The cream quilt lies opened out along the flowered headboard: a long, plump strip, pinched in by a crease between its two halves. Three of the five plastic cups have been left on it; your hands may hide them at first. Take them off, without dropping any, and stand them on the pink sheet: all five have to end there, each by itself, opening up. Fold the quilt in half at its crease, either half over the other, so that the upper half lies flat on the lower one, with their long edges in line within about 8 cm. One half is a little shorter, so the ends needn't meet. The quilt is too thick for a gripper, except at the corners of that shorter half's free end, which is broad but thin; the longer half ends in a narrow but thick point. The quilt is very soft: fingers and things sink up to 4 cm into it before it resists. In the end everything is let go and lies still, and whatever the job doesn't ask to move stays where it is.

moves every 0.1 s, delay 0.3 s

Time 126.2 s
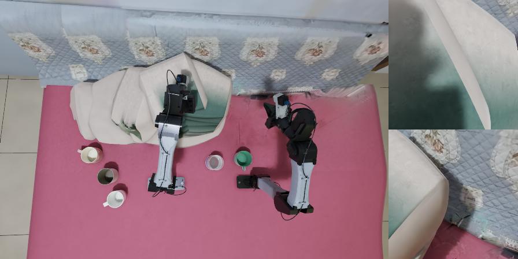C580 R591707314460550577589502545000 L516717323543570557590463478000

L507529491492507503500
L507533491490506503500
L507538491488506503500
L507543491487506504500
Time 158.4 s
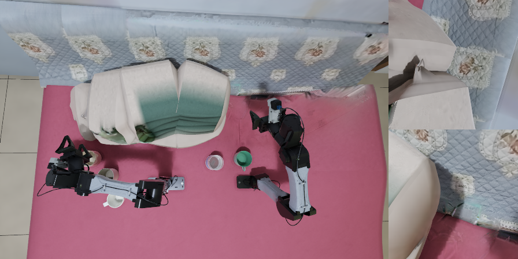C580 R589712310474554580595500530092 L390736276470537588475408530092

R508494495502502500500 L499476492500497507500
R508494495502502500500 L499476492500497507500
R506494495 L499479494500498506500
R504497497 L500487497500499504500
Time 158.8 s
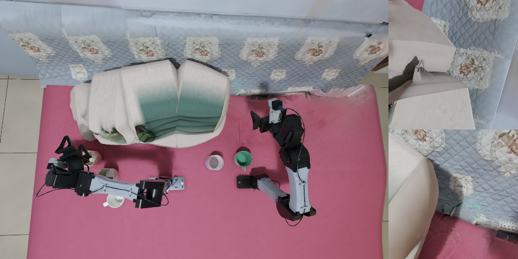C580 R589712310475553581595500530092 L390735275469537588476408530092

R502499499 L500497499
L499503499
L499503499
L499503500
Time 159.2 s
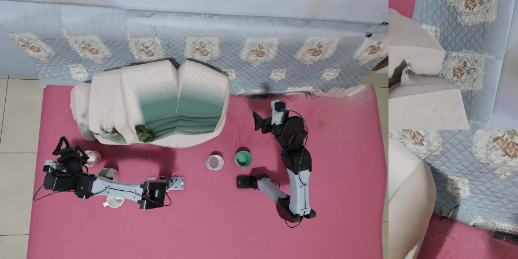C580 R591710309476552582596500528092 L390729274465534587481406529092

L500502500
L500503500
L500502500
L500502501
L500502500
L500502500
L500502500
L500502500
L500502500
hold
L500502500
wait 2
L500502500
L493510490493502500460
L487518480487505501460
L480519473483508507460
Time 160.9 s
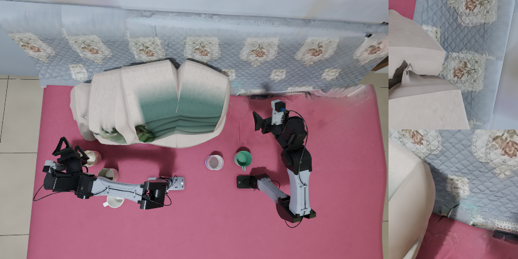C580 R591711308476552582596500528092 L389729274465535587481406530092

L479518471482512512460
L483519470481515513460
L484522469481517514479
L486517478486514514500
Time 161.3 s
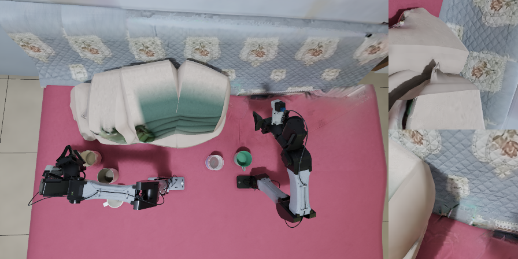C580 R591711309476552582596500528092 L388737265474550583474414544022

L486521480486513514500
L488526479486513511500
L488527479486511508500
L487531479486510507500
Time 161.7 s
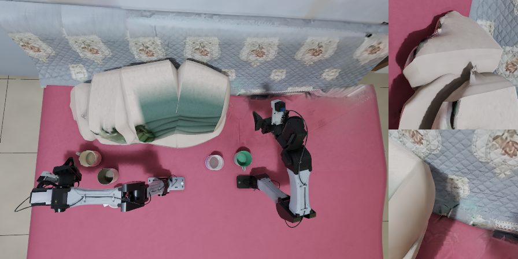C580 R591711309476552582596500528092 L385744257481561577486420559000

L489530482487509506500
L490526484488508506500
L491523486490507504500
L492516490493505503500
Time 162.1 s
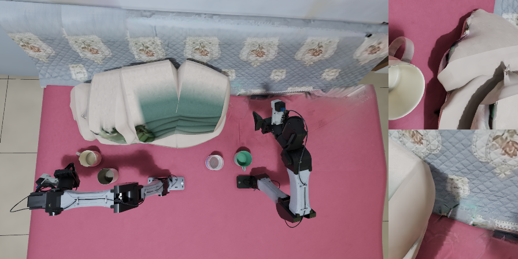C580 R591711309476552582596500528092 L383752250485569570496428570000

L493514492494504502500
L494512493494503502500
L494512493495503502500
L494512493495502501500
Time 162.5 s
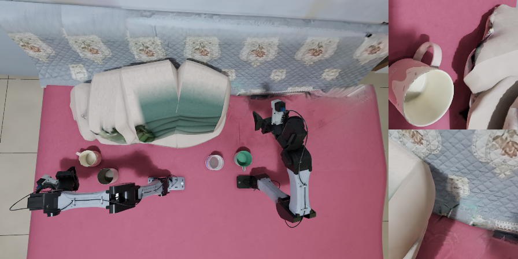C580 R591711309476552582596500528092 L382758247487574565502434575000

L494512494496502501500
L494512494496502500500
L494512494496502500500
L494511495497501500500
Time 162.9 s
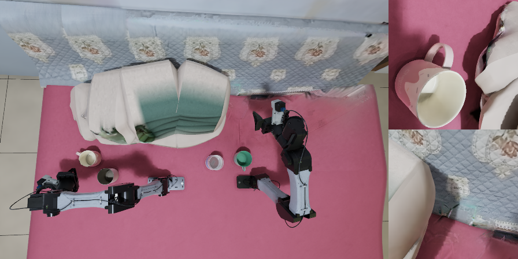C580 R591711309476552582596500528092 L381761245488577562505438578000

L495507497
L495505498
L495504499
L495504499
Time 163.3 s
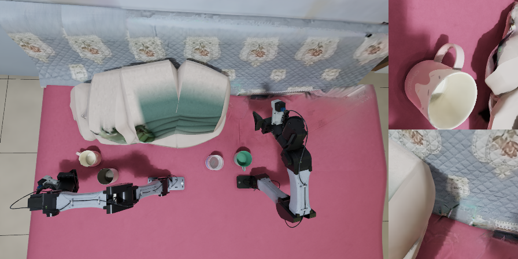C580 R591711309476552582596500528092 L381763244489579560506440580000

L495504499
L495504499
L496503499
L498501500
hold
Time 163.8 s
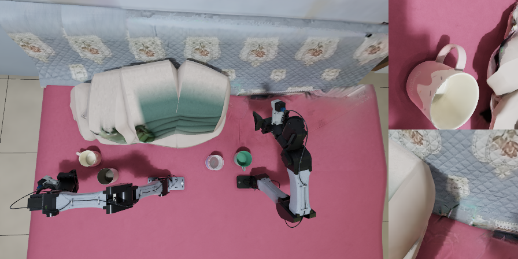C580 R591711309476552582596500528092 L380764243489579560506440580000

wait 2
L497513499501500501500
L496528497503500502500
L502543495505500498500
L510549495508500494500
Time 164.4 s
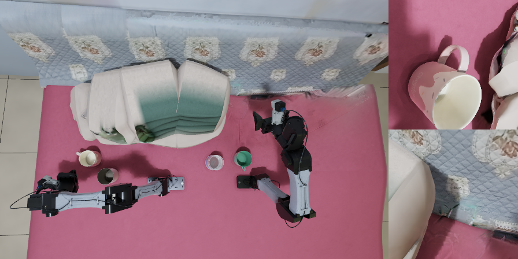C580 R591711309476552582596500528092 L378764243487579560507441580000

L510545497509500495500
L510545500510500495500
L510545503511501495500
L511533505510501495500
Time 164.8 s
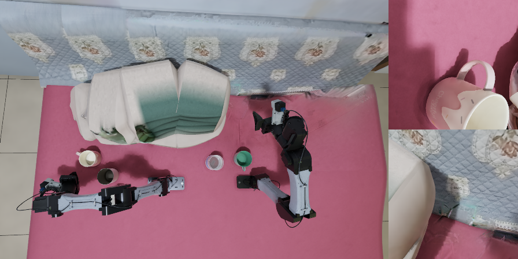C580 R591711309476552582596500528092 L376777240484577562507438578000

L513530509508501495500
L511526512506501497500
L512525514505501497500
L515526515504501495500
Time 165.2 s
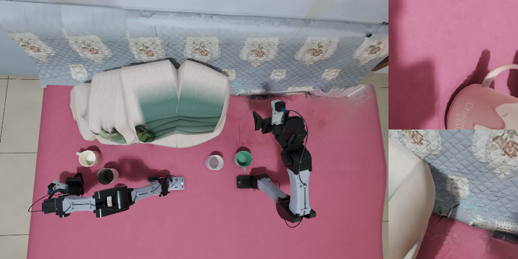C580 R591711309476552582596500528092 L377789239485573567506433574000

L516520517504500494500
L516513518504500494500
L517508521504500494500
L517506522504501494500
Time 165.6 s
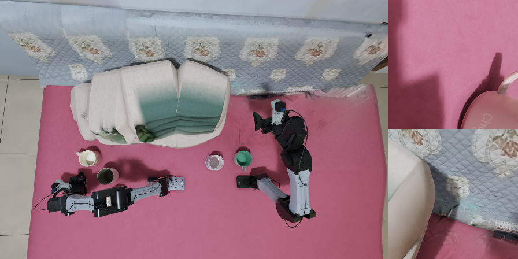C580 R591711309476552582596500528092 L377795239483572567508433574000

L516503521504500495500
L515500521503500496500
L516497520503500496500
L515494520503500497500
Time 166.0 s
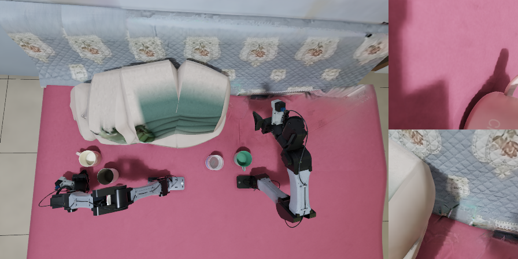C580 R591711309476552582596500528092 L379798243485572568506432573000

L513491518503500499500
L513489517
L511487514
L510486511
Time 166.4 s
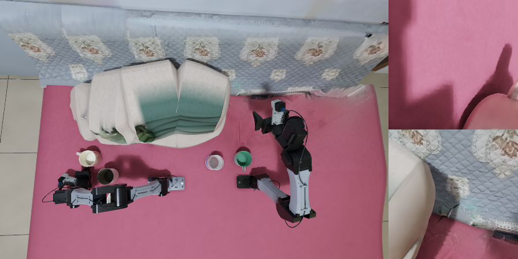C580 R591711309476552582596500528092 L381801247487572568504432573000

L506485503
L503483495
L498473487
L491464481502501503500
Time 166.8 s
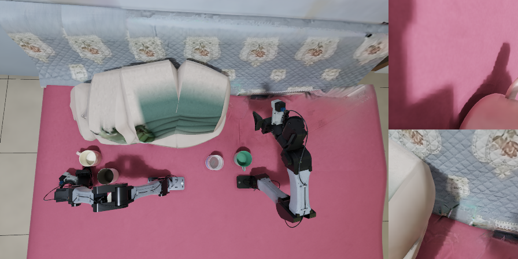C580 R591711309476552582596500528092 L381801248487572568504431573000

L490450482502501505500
L495441488502502504500
L502434495502502505540
L503426498501502509540
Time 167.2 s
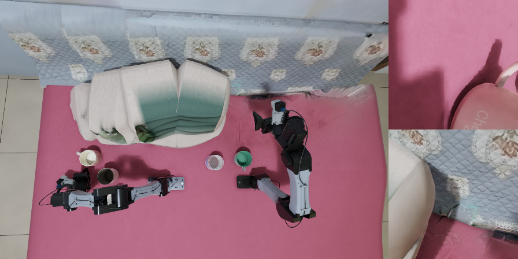C580 R591711309476552582596500528092 L380793242488572568501431573000

L507421498499501514540
L508417497497501518540
L510424496494500520540
L510433495492499522523
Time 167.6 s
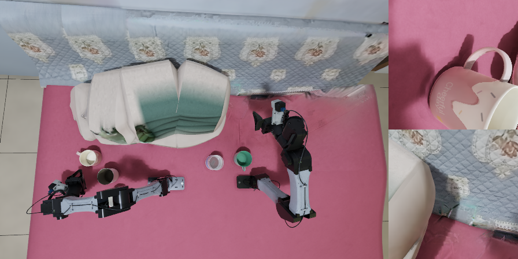C580 R591711309476552582596500528092 L381776239488572568503432573049

L510456496493499515508
L508476498496499508500
L507493499
L506498500
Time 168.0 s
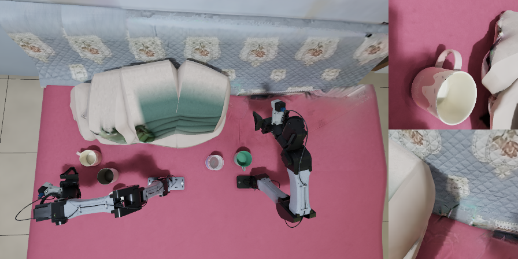C580 R591711309476552582596500528092 L383754238473572563516438577092

L506497501
L506497501
L506497501
L505496501
